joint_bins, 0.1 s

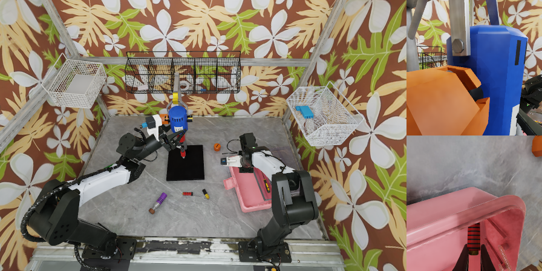R joints 9 93 59 -33 2 -81, 363 -251 59, 38 2 -93, 93 -1 38, 13. L joints -27 84 48 56 30 -9, 349 29 352, 49 -82 29, -85 -52 -1, 62. Camera -127 -66 871, 64 1 -77, 2 -100 0

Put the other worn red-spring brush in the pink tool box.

128 128 127 127 128 128 27 128 128 128 128 128 128 135
